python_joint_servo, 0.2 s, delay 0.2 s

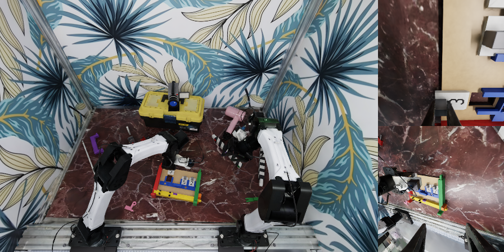R joints -5 88 82 -83 -29 5, 273 -245 204, 4 49 -87, -16 -86 -49, 48. L joints -43 127 98 -60 -1 55, 309 13 26, 0 0 -100, -99 17 0, 13. Camera -109 -63 898, 62 -1 -79, 0 -100 2
right.servo_j([-0.085, 1.537, 1.435, -1.448, -0.509, 0.090])
right.gripper.move(0.048)
left.servo_j([-0.759, 2.220, 1.710, -1.045, -0.010, 0.967])
left.gripper.move(0.013)

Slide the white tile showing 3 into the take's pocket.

left.servo_j([-0.755, 2.212, 1.710, -1.044, 0.000, 0.964])
left.gripper.move(0.000)
